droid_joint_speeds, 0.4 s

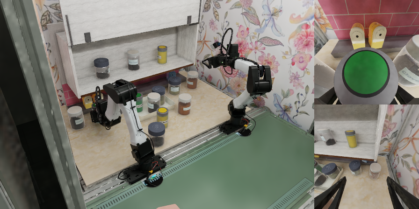R joints -26 54 43 -8 -33 -10, 329 -366 277, 95 13 -27, 14 -99 -1, 85. L joints 8 115 42 52 14 5, 482 328 59, 93 -11 -35, -12 -99 0, 67. Camera -668 694 866, 69 -47 -54, -56 -83 0

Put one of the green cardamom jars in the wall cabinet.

[0.00, 0.00, 0.00, 0.00, 0.00, 0.00, 0.07, 0.01, -0.01, -0.01, 0.00, 0.01, 0.01, 0.48]
